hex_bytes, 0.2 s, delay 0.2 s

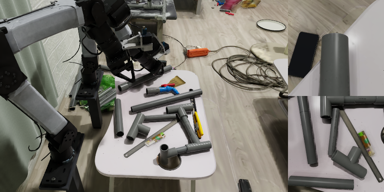R -44 422 626, 45 89 8, 20 -1 -98, 66. L 77 636 958, 53 75 41, 61 1 -79, 26. Camera 653, 0 64 77, 100 0 0

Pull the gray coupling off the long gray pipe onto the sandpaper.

8AF7398C48CB86A6FC4DF8EF7EA7A28197F47E0FFF
